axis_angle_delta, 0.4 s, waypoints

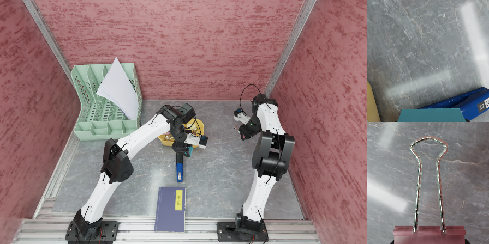R 405 -380 103, 6 5 -100, 53 -85 -1, 48. L 307 -88 128, -16 -36 -92, -96 29 5, 48. Camera -117 -64 886, 61 0 -79, 0 -100 0

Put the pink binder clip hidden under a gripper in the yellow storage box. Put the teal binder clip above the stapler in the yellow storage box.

right gripper: 3.3
left position: 10.6 5.1 -1.8; rotation: -0.01 -0.06 1.00 27.1; gripper: 3.3
